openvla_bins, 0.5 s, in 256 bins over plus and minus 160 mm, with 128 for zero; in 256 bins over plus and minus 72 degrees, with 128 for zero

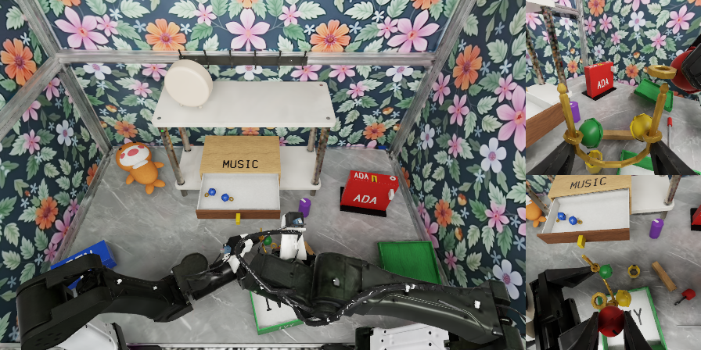R 39 175 670, -18 -13 97, 98 7 19, 23. L 4 189 751, 87 -36 33, 49 67 -56, 68. Camera 883, 1 -64 -76

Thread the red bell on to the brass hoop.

128 130 125 121 128 140 34 128 128 128 128 128 128 155
